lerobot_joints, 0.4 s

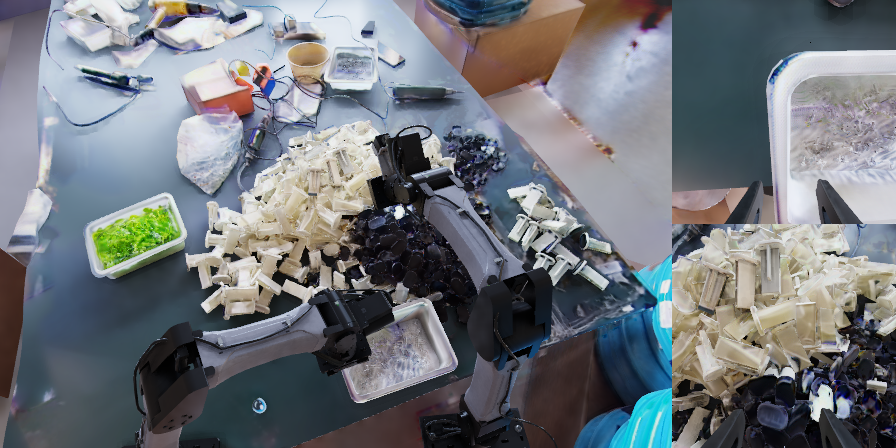R joints 15 105 100 -43 0 -1, 484 -177 229, 63 17 -76, 27 -96 0, 53. L joints -68 114 93 -64 2 -82, 148 -58 89, 0 -7 -100, 25 -97 7, 39. Camera -96 -35 944, 57 -3 -82, -8 -100 -2
{"right_j1.pos": 15.1, "right_j2.pos": 105.2, "right_j3.pos": 99.6, "right_j4.pos": -42.7, "right_j5.pos": 0.3, "right_j6.pos": -0.9, "right_grip.pos": 58, "left_j1.pos": -67.8, "left_j2.pos": 114.1, "left_j3.pos": 92.8, "left_j4.pos": -64.4, "left_j5.pos": 2.3, "left_j6.pos": -82.3, "left_grip.pos": 42}

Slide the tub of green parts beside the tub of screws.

{"right_j1.pos": 15.1, "right_j2.pos": 105.2, "right_j3.pos": 99.6, "right_j4.pos": -42.7, "right_j5.pos": 0.3, "right_j6.pos": -0.9, "right_grip.pos": 59, "left_j1.pos": -57.7, "left_j2.pos": 107.4, "left_j3.pos": 96.5, "left_j4.pos": -76.1, "left_j5.pos": -1.4, "left_j6.pos": -72.5, "left_grip.pos": 44}
